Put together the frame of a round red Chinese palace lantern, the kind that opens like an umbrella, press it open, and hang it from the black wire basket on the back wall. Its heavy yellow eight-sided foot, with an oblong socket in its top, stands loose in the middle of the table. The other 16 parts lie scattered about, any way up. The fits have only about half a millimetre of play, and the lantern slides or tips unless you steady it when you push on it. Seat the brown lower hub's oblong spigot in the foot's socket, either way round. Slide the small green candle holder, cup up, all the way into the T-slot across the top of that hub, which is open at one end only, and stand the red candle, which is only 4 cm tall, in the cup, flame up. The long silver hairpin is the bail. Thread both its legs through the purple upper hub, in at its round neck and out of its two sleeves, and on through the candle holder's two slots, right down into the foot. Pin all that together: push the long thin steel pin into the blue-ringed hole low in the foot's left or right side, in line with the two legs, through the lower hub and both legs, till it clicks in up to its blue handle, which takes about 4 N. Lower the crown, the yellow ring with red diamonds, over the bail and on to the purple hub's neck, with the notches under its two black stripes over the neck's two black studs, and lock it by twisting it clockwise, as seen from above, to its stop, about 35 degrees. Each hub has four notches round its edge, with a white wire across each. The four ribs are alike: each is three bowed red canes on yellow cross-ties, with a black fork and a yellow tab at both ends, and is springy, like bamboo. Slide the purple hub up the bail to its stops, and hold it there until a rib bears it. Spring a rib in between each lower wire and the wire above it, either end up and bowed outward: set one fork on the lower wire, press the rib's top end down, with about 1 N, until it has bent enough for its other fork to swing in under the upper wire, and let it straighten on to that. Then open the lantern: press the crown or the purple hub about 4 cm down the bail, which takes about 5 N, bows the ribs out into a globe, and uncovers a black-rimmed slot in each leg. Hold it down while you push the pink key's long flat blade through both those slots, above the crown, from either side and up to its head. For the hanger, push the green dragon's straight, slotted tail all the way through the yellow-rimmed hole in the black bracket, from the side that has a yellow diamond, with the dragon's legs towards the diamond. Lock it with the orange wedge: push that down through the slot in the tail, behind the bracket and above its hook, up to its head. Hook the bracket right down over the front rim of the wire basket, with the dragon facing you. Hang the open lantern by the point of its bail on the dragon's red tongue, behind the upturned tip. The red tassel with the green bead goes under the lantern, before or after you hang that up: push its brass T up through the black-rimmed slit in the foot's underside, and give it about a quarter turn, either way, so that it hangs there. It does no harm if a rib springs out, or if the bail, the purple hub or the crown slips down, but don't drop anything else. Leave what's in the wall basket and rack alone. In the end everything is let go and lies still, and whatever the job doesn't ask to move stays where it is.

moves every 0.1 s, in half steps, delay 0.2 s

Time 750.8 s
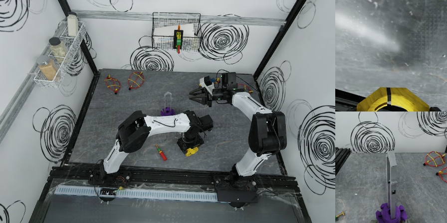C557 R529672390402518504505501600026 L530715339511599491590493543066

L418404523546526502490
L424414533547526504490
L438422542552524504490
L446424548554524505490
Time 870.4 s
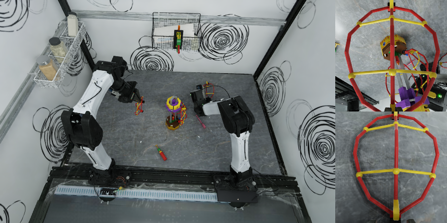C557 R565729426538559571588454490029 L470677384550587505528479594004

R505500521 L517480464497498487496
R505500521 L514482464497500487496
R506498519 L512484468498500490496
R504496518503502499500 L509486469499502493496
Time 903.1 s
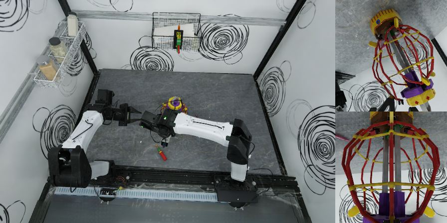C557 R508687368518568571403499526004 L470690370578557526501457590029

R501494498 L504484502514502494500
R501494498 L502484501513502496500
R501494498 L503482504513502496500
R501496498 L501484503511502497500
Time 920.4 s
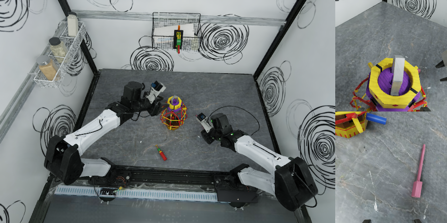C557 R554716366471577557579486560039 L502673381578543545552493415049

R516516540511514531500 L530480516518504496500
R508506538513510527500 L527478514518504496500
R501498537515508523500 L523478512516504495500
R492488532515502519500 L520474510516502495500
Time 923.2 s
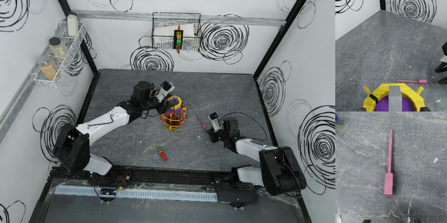C557 R562725372467571563589501545039 L511674385580539546550501413049

R496484516512502502500 L500502500498500499460
R493484517514502503500 L497504501498500499469
R493488517514502503500 L497506501498500499489
R494492515513504505500 L496506500497500501490
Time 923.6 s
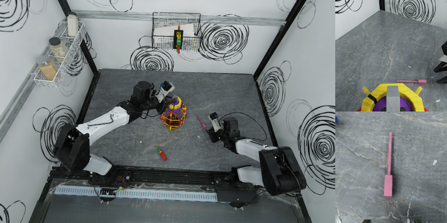C557 R562724373467568565589500545039 L511674385580539546550500413010

R493492514513504505500 L499508497497500501490
R492490516513504505500 L499508497
R491486518515502506500 L499508497
R491488518515502506500 L500510491497506501490
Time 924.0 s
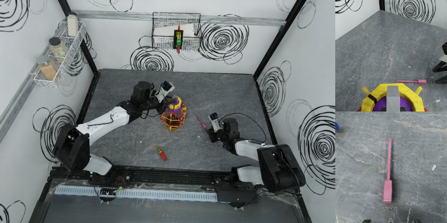C557 R561725374465565568589501545039 L511674385580539546549500413010

R492490516513502505500 L504510484497512501490
R493490514513504505500 L507512479497520501490
R492488516514504503500 L507514474496524500490
R493488514514504503500 L508514472495530502490
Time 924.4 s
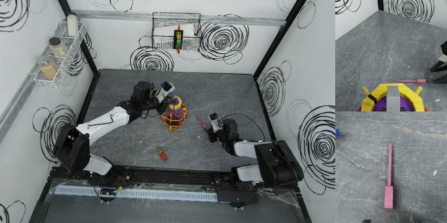C557 R560725375464561570589501545039 L511674384581538544547502412010

R494488515514504503500 L506514471495532502490
R494486515515504506500 L505514473492534503490
R493486517515504506500 L501514476492534503490
R493486517515504506500 L498514478492532503490
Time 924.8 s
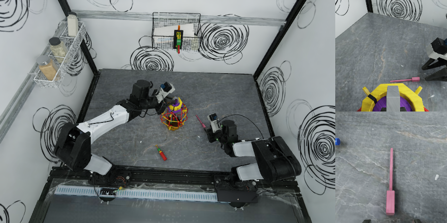C557 R560726376464558573590500544039 L511674383586538535536503407010

R492484516513502505500 L498514478492532503490
R493488514512502504500 L495516479492532503490
R494492511510502503500 L495516479492532503490
R494498511508502502500 L492518480491530504490
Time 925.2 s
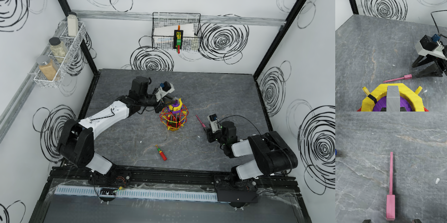C557 R559726377463554575590500544039 L511674382590538522523502403010

R494496511508504502500 L492518480491530504490
R494494512510504503500 L491518482489530503490
R495492513510504503500 L490520481489528503490
R495496513508504502500 L489518486489526503490
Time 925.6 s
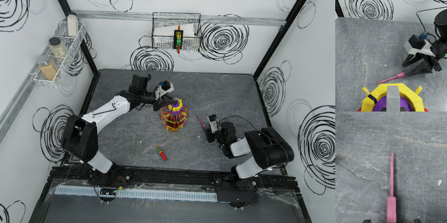C557 R558727377463553576590500544039 L511674382592538510510502401010

R494496515508502502500 L490518488491524504490
R493498517506502501500 L491516495491518504490
R493500519506502501500 L491514500492514503490
R493500523506502501500 L492512503495510502490
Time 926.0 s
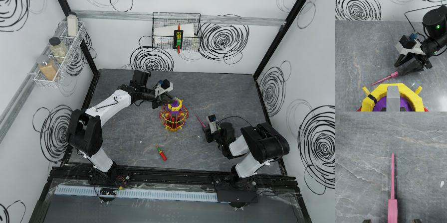C557 R558729378463553576590501544039 L511674383592539500499501400010

R491502527506504501500 L494510508495506502490
R489498530508504502495 L495510509
R488492532509502500495 L495508509
R489488530509502500500 L494508508
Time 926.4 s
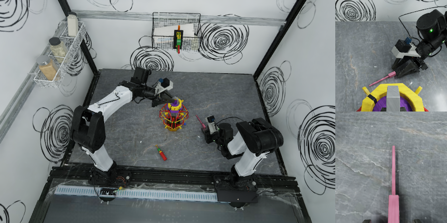C557 R557733378463555575590501544037 L511674384592539496496499400010

R492488528508502502500 L495508506
R493492521506502501500 L493508505
R494496515506502501500 L494508503
R494494515506502501500 L494508503
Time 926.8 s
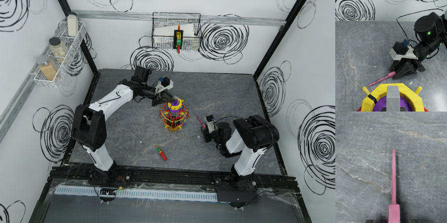C557 R556734380463554575590501544034 L511674384592539495495499400010

R495496513 L494508503
R497500510503502499500 L495508504
R497500510 L495508504
R498500508 L496508503
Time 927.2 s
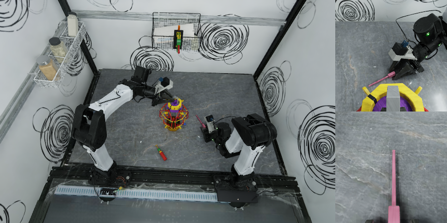C557 R556734381463553576590501544034 L511674384592538494495499400010

R498500508 L496508503
R498500508 L499508502
R498500508 L498508504
R498500508 L499508502
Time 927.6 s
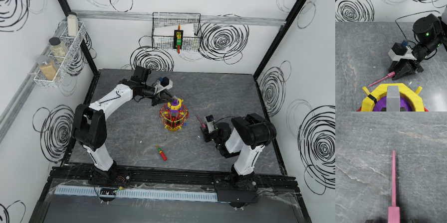C557 R556734381463553576590500544034 L511674384592538494494499400010

R498500508 L499508502
R499500506 L498508504
L498508504
L499508502
L499506502
